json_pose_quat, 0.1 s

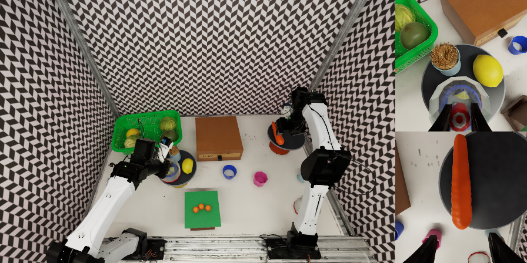R 442 -344 195, 17 1 -99, -1 -100 -1, 63. L 284 196 201, 55 -33 -77, -50 -86 1, 22. Camera -111 55 892, 63 1 -77, 0 -100 -2
{"right": {"position": [0.442, -0.344, 0.195], "rotation": [0.004, -0.996, 0.005, -0.086], "gripper": 0.063}, "left": {"position": [0.284, 0.196, 0.201], "rotation": [0.093, 0.908, -0.243, 0.328], "gripper": 0.022}}

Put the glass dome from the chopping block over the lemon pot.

{"right": {"position": [0.434, -0.300, 0.198], "rotation": [0.015, -0.986, -0.013, -0.168], "gripper": 0.093}, "left": {"position": [0.284, 0.197, 0.201], "rotation": [0.089, 0.909, -0.244, 0.327], "gripper": 0.039}}
